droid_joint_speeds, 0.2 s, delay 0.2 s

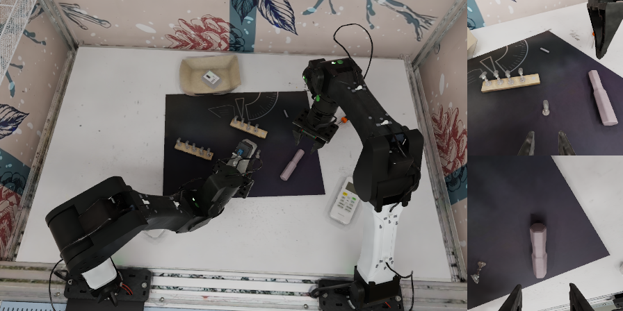R joints 15 130 114 -87 -11 46, 366 -172 83, -26 13 -96, -53 -85 3, 40. L joints -54 102 38 37 -20 -10, 312 -18 83, 78 -46 -43, -51 -86 0, 21. Camera -41 17 891, 42 0 -91, 5 -100 2

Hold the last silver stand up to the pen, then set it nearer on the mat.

[0.00, -0.01, -0.02, 0.04, 0.00, 0.00, 0.57, 0.00, 0.00, 0.00, 0.00, 0.00, 0.00, 0.76]
